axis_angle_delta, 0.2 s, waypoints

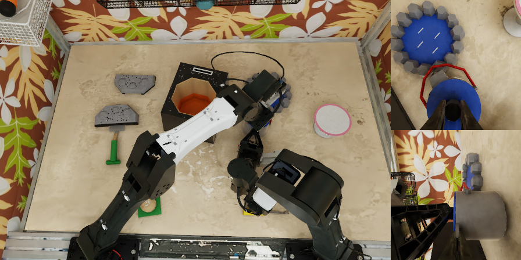R 344 -131 69, 96 -27 -10, -10 3 -99, 4. L 397 -146 87, 32 -36 -88, -75 -66 -1, 21. Camera 3 0 866, 40 6 -91, 3 -100 -5

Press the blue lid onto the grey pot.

right position: 0.0 0.0 0.0; rotation: 0.36 -0.06 0.93 0.3; gripper: 0.0
left position: -0.4 0.5 1.3; rotation: 0.58 0.81 0.00 1.7; gripper: 0.0
